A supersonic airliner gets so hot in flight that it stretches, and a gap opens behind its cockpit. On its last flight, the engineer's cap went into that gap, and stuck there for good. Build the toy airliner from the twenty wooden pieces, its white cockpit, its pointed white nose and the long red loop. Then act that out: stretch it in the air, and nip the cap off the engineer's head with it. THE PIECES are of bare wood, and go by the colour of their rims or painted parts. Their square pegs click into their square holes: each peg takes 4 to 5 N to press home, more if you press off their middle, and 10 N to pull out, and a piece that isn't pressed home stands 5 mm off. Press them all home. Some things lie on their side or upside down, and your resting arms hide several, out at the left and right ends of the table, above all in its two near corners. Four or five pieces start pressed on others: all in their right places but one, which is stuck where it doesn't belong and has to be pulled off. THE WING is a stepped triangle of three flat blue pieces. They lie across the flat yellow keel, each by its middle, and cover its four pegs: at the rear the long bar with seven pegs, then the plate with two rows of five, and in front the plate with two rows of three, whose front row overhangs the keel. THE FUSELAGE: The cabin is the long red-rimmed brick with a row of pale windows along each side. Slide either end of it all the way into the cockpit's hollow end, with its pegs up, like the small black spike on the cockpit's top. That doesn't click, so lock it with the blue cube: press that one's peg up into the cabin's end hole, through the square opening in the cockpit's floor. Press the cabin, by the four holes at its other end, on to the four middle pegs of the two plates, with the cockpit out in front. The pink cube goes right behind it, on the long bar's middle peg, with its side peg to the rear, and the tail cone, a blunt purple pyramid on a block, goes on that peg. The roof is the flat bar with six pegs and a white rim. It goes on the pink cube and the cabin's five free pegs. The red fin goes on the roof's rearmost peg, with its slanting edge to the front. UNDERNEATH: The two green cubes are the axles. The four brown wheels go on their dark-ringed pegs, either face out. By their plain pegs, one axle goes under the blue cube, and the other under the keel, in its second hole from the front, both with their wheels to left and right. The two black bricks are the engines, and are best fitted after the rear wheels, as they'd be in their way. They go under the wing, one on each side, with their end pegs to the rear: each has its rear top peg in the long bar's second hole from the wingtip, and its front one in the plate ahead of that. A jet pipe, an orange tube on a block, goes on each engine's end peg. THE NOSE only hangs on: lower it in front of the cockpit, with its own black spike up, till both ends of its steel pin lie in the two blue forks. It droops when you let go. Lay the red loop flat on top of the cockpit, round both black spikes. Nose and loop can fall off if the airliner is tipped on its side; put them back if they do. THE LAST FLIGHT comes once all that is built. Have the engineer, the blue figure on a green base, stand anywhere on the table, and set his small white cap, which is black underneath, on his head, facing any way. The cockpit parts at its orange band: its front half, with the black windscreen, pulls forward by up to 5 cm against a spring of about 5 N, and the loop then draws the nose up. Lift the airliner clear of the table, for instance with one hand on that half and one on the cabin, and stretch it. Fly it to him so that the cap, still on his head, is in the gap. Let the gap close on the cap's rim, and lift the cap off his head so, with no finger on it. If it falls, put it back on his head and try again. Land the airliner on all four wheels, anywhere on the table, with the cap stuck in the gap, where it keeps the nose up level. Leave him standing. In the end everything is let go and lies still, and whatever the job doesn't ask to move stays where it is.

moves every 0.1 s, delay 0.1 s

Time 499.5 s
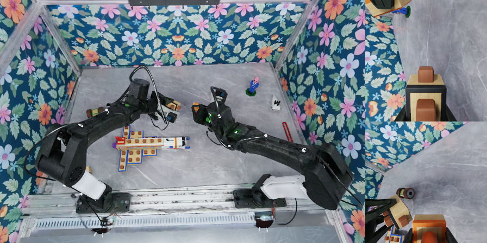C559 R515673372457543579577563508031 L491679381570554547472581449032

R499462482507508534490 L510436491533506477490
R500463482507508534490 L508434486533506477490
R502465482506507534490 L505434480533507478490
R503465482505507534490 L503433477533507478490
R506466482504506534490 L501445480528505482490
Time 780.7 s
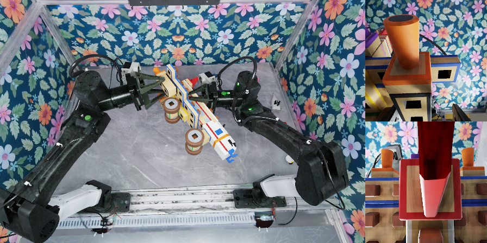C559 R503637355400502498502600498032 L487618353595496531497400496054

R501502497502498499490 L476513489496501502500
R503497499506499499490 L485521490494503503500
R506497497514499497490 L488531500491499505500
R508497495520499496490 L485536511489494506500
R510502496525500493490 L479535516491488509500
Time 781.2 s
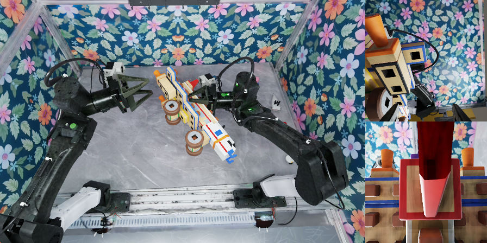C559 R503641356400506499506600498032 L477614349594493534497401488054

R511504495529500492490 L476535518492485511500
R513504493532498490490 L473541518492482515500
R514505491532496490490 L471544518492481517500
R514506487532493489490 L468549515491480519500
R514507483531490489490 L466553512489480520500
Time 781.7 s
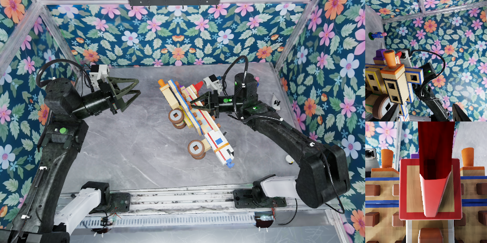C559 R508650357402520505521596521032 L467620353585503552512402487054

R513506479530487489490 L465557507488482521500
R513504477528485489490 L465558503487483522500
R503507478525482489490 L465559497486485524500
R492511481521479489490 L465559491485486524500
R479509487520477489490 L465559486484488525500
